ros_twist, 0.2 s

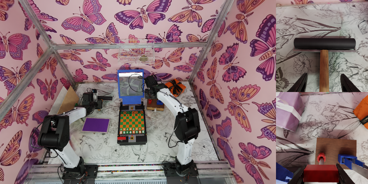R 458 -152 164, 51 -2 -86, -5 -100 -1, 47. L 462 269 73, 70 -5 -71, -7 -100 0, 57. Camera -93 -46 888, 63 -1 -78, -2 -100 -1

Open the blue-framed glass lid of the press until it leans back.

right_twist: {linear: {x: 0.001, y: -0.003, z: -0.004}, angular: {x: -0.02, y: 0.03, z: 0.19}}
right_gripper: {position: 0.036}
left_twist: {linear: {x: 0.000, y: 0.000, z: 0.000}, angular: {x: 0.00, y: 0.00, z: 0.00}}
left_gripper: {position: 0.057}
